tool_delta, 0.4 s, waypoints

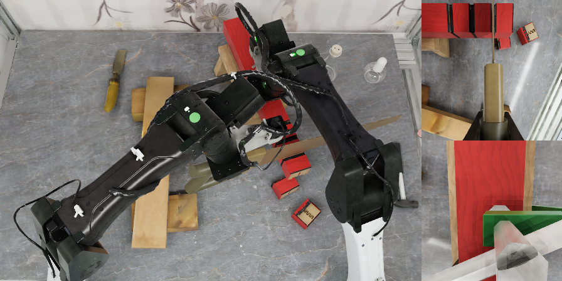R 121 834 487, -11 94 32, 95 0 32, 50. L 41 733 275, 30 95 9, 32 -1 -95, 25. Camera 958, -1 92 40, 100 1 0

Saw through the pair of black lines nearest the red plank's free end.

R497501507500499500459 L502497511500501501490
